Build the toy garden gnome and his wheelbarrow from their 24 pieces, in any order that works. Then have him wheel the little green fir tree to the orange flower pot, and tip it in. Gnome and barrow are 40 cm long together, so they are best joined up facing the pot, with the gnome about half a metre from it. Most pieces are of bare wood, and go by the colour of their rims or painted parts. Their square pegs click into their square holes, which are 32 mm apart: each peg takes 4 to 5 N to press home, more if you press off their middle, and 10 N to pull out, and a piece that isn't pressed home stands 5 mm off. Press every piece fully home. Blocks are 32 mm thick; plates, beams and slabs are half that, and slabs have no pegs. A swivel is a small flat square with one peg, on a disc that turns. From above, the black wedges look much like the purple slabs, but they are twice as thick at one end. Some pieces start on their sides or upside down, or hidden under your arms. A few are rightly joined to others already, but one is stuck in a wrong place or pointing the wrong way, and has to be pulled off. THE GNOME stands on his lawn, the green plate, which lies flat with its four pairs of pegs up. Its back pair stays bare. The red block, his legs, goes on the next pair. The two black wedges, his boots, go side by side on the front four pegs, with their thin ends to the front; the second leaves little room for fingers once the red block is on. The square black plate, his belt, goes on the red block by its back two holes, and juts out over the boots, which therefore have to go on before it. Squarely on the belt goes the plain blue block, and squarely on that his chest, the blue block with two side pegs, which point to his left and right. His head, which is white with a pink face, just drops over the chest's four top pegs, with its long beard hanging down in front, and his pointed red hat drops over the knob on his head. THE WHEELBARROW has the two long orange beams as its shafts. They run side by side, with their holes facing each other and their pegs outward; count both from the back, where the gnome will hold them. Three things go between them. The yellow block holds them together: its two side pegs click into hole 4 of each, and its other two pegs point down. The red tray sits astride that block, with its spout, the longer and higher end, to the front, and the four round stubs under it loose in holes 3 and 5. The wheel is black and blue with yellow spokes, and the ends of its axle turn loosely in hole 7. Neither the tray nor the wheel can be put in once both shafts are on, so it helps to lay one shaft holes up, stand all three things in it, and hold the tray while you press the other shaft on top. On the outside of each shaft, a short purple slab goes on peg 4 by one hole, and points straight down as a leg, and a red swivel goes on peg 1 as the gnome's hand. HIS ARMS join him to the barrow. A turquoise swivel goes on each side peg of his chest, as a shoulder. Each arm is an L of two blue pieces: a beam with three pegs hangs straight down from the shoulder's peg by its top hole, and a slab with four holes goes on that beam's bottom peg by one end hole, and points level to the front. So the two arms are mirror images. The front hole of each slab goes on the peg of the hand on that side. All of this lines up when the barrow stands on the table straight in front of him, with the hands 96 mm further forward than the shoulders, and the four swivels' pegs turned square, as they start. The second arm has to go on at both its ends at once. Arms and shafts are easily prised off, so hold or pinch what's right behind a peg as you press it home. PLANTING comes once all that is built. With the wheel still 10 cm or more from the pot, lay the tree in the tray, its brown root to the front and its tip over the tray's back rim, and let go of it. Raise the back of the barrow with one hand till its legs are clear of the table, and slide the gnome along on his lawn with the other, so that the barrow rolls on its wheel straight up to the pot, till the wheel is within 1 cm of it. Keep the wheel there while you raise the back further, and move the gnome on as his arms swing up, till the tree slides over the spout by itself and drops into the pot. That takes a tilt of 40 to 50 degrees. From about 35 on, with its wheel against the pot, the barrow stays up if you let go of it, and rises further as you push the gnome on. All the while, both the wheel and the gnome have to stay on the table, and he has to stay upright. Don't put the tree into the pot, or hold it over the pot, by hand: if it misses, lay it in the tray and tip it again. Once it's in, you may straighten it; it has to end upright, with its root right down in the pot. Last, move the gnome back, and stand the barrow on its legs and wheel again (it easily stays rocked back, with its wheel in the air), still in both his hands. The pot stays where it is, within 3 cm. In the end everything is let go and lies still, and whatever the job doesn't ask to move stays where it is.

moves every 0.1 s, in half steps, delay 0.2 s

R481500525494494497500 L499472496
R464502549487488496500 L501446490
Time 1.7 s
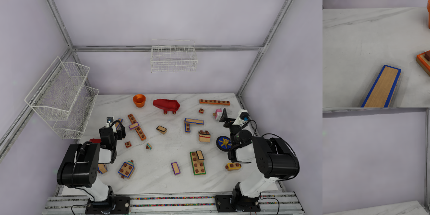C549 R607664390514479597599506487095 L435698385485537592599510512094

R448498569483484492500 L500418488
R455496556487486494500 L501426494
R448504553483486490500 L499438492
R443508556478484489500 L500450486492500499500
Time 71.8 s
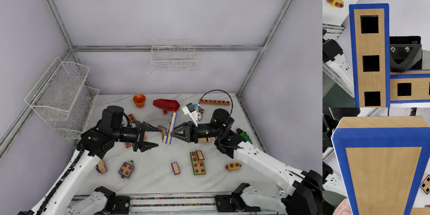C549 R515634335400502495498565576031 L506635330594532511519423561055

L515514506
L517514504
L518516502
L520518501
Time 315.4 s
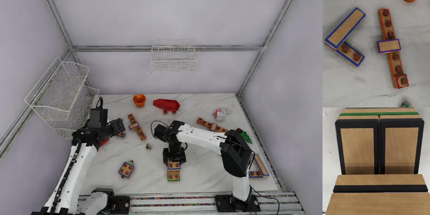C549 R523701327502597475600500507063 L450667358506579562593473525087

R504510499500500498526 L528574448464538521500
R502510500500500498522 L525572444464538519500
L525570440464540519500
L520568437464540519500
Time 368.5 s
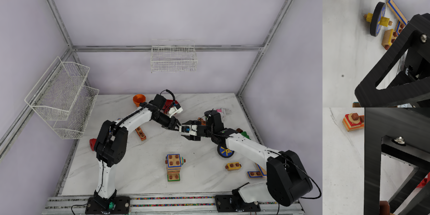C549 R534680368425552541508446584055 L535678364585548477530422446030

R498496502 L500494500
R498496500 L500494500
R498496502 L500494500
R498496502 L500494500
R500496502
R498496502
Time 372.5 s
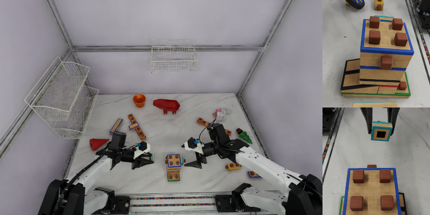C549 R532679331413550498496496600087 L497689328593538501504493400030

R502510482494496501500 L502528488508502501490
R502510482494496501500 L506528487508500501490
R502510482494496501500 L509524489506500501490
R502510482494496501500 L505520495
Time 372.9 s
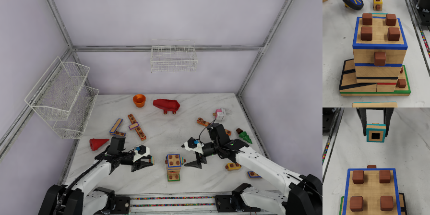C549 R532679331413550498496496600087 L497690326593537502503499400030

R502510482494496501500 L500520502
R500506484494496501500 L498522502499496504490
R498500488 L498524500497496504490
R499496492 L496524501495496505490
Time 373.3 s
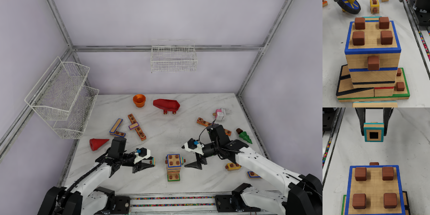C549 R532681330414550497496498600087 L498690325594535502501503400030

R499498494 L496526499495496505490
R499498494 L496526499495496507490
R499498494 L496526499495496507490
R499498494 L496526499495496507490
R499498494 L496526499495496505490
R499498494 L496526499495496505490
L498524498495496505490
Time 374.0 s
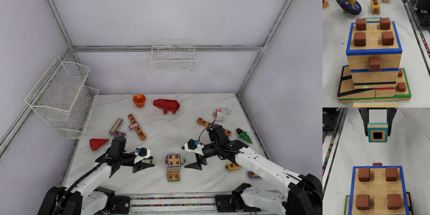C549 R532681329413550496495498600087 L498690326594535503502503400030

L498520500495496505490
L498520498495496505490
L498520498495498505490
L498520498497498504490
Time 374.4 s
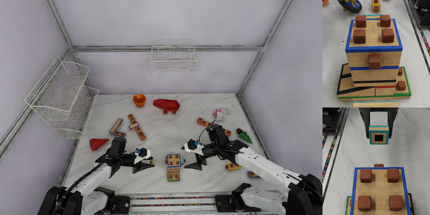C549 R532680329413550496494498600087 L498690325593535503502503400030

L498518498
L498518498497498504490
L498518498497498504490
L498518498496498502490
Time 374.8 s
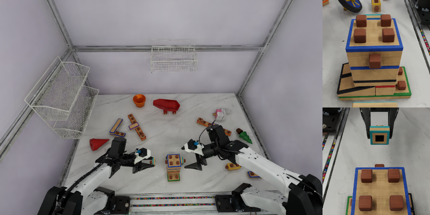C549 R532680328413550496494499600087 L498690325593536503502503400030

L498518498496498502490
L498518498496498502490
L498518498497498504490
L498518498495498505490
L498516498
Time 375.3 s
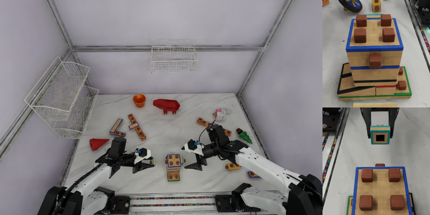C549 R532680328413550495494499600087 L498691325593536503503503400030

L498516498
L498514498
L498514498
R486516502 L498514498
R476530501 L498514498
R472536504 L498514498
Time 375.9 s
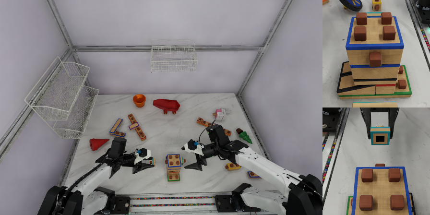C549 R532680328413550495494499600087 L498691326593536504503503400030

R474536513 L498514498
R475528521506506501500 L498514498
R477524523508506501500 L498512498
R480524521506506499500 L499508496
